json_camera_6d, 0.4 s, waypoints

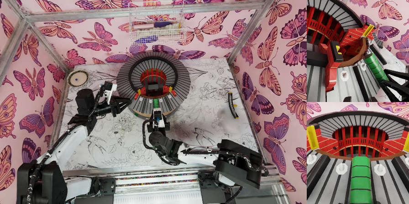R 16 49 743, -10 -82 57, 99 -11 1, 30. L -117 -4 715, 89 -27 37, 45 41 -79, 16. Camera 869, -1 -44 -90
{"right": {"position": [0.016, 0.049, 0.743], "rotation": [-0.054, -0.566, -0.822, 0.994, -0.110, 0.010], "gripper": 0.030}, "left": {"position": [-0.117, -0.004, 0.715], "rotation": [-0.068, -0.872, -0.484, 0.453, 0.406, -0.794], "gripper": 0.016}}

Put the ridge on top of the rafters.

{"right": {"position": [0.019, 0.064, 0.724], "rotation": [-0.037, -0.564, -0.825, 0.995, -0.099, 0.023], "gripper": 0.030}, "left": {"position": [-0.117, -0.004, 0.715], "rotation": [-0.068, -0.872, -0.485, 0.452, 0.406, -0.794], "gripper": 0.016}}
